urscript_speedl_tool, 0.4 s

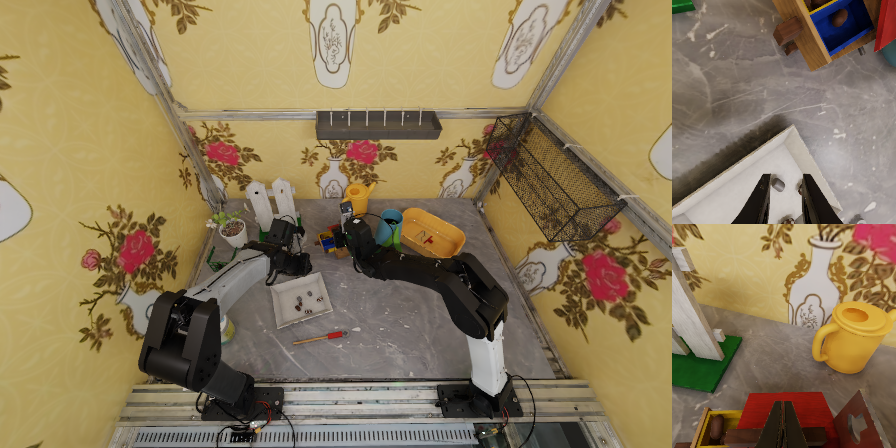R 14 648 547, -32 32 89, 94 0 33, 0. L -102 703 406, 37 87 33, 92 -31 -23, 21. Camera 802, -1 77 64, 100 1 0

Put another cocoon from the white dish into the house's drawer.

speedl(in_tool([0.000, 0.000, 0.000, 0.00, 0.00, 0.00]), a=5) # right
rq_move(255) # right
speedl(in_tool([-0.095, -0.009, -0.015, 0.41, -0.05, -0.53]), a=5) # left
rq_move(194) # left
